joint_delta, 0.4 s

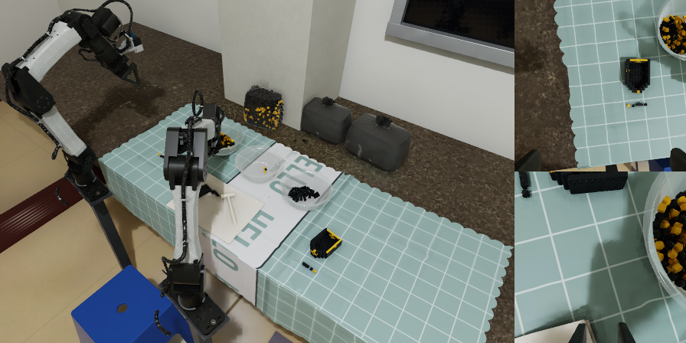R joints 43 120 93 -33 -16 -36, 346 70 88, 16 52 -84, 98 -15 9, 22. L joints 14 77 98 -84 7 11, 274 356 310, 46 -1 -89, 2 -100 2, 94. Camera -197 -759 921, 51 52 -69, 71 -70 0

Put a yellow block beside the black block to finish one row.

R371547687171568424501
